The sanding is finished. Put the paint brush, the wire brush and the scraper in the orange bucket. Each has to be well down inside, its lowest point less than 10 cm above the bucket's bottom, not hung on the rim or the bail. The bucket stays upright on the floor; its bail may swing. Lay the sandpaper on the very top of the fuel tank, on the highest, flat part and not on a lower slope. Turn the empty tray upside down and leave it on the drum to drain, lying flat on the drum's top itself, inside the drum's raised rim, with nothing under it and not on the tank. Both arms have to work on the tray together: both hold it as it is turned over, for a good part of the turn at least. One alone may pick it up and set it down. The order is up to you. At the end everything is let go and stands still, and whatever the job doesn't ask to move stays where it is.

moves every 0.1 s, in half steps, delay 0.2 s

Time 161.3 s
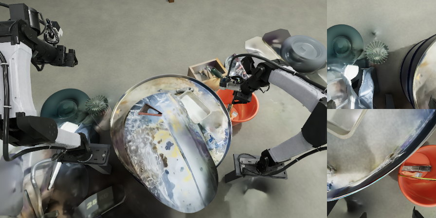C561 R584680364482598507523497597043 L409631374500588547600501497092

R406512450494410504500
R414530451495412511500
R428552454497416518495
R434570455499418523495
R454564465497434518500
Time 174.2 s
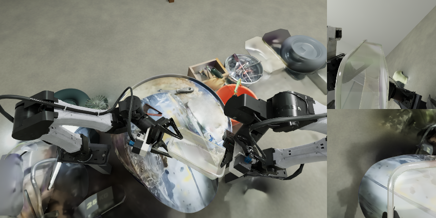C561 R548639277460574445413489548003 L514645293576497436472588462087

L511474509501494492500
L510478508501494492500
L506486507502496496500
L503492503
L501494503
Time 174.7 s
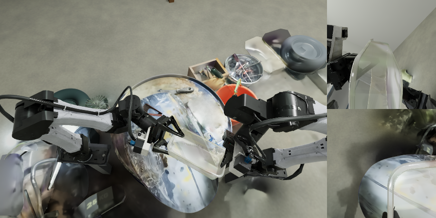C561 R548639277460574445413489548003 L515642294578495437476589462087

hold
hold
L498498499501500498495
L498498499501500498495
L498498499501500498490
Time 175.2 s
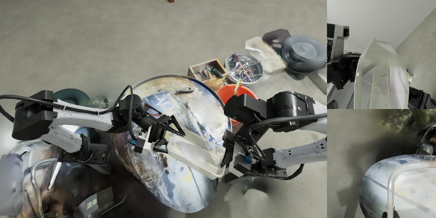C561 R548639277460574445413489548003 L516642295578495438476589462086

L498498499501500498490
L498498499500500500490
L498498499500500500490
L498498499501500498490
L498498499500500500490
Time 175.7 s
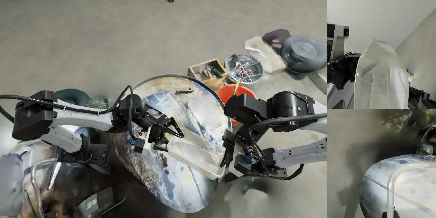C561 R548639277460574445413489548003 L516642295578495438476590462071

L498498499500500500490
L498498499500500500490
L500498500500500500490
L500500500500500500490
L500500500500500500490
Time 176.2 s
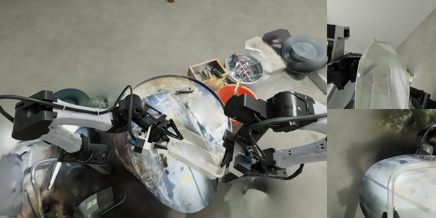C561 R548639277460574445413489548003 L516641295578495438477590462050

L500500500500500500490
L500500500500500500490
L500500500500500500490
L500500500498500499490
L499500502497500501490
